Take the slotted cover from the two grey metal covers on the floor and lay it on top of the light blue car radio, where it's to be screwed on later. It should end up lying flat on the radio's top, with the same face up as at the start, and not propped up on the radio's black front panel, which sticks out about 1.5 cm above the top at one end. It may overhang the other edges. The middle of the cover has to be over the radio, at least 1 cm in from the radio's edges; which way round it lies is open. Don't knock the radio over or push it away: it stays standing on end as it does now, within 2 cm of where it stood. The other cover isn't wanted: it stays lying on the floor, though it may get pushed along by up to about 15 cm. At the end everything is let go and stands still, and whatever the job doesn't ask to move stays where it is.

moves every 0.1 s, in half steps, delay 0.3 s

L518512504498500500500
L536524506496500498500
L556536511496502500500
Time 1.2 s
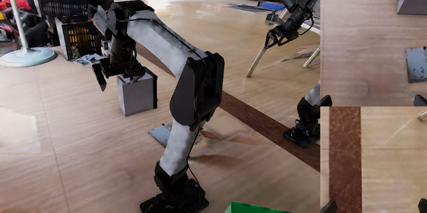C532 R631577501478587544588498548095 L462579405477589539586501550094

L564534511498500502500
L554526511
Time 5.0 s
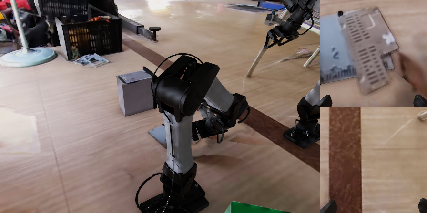C532 R631577501478587544588498547095 L536638420472573562592501540094

L490504502506496504500
L492502502506496506500
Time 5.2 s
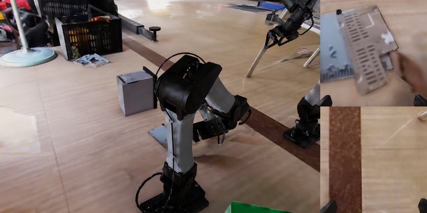C532 R631577501478587544588498547095 L537639420471572563591501541094

L492500500504496506500
L490500500504496506500
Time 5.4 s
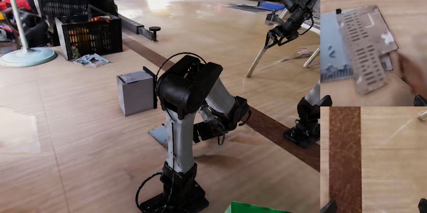C532 R631577501478587544588498547095 L537640421471572563591500541094

L490500500502498506500
L490498500502498506500
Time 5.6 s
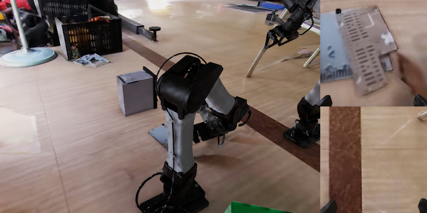C532 R631577501478587544588498547095 L537640421471572564591499542094

L492500500502498506500
L492500498
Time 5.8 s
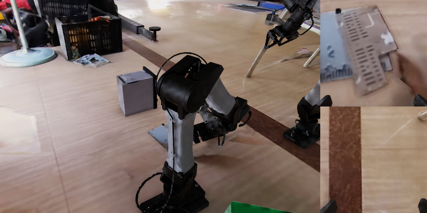C532 R631577501478587544588498547095 L537640421471571564591499542094

L494502498
L496500498
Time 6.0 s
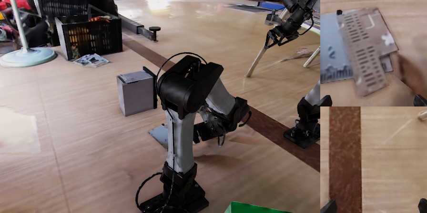C532 R631577501478587544588498547095 L537640421470571564591500542094

hold
hold
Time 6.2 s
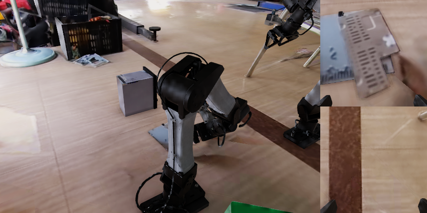C532 R631577501478587544588498547095 L536640421469570565590501543094

L496510506
L494518514
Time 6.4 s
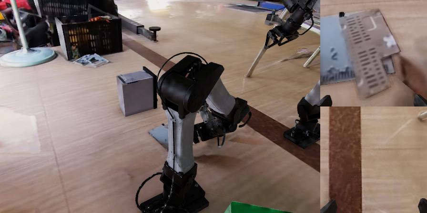C532 R631577501478587544588498547095 L536640421469570565590501543094

L492530522
L496536526
L502526524
L508524522502502494500
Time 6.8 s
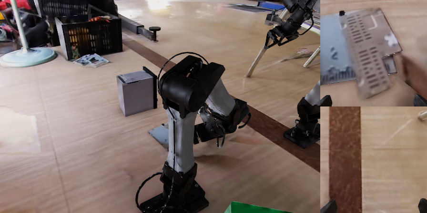C532 R631577501478587544588498547095 L535642421467570564590503543094

L510520518502504494500
L508524516502502494500
